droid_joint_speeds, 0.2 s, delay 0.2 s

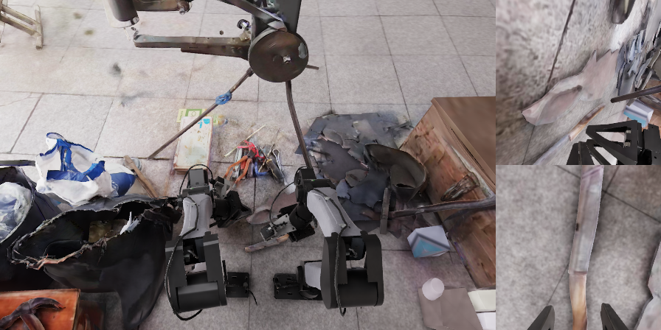R joints 5 72 38 -62 -15 -113, 143 -72 40, -14 27 -95, 89 46 0, 41. L joints 10 70 32 -45 50 -18, 201 47 74, 22 -73 -64, 32 -57 76, 0. Camera -154 39 933, 52 1 -86, 3 -100 0

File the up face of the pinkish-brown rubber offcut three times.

[0.00, 0.00, 0.00, 0.00, 0.00, 0.00, 0.56, 0.00, 0.01, 0.00, 0.00, 0.00, 0.01, 1.00]
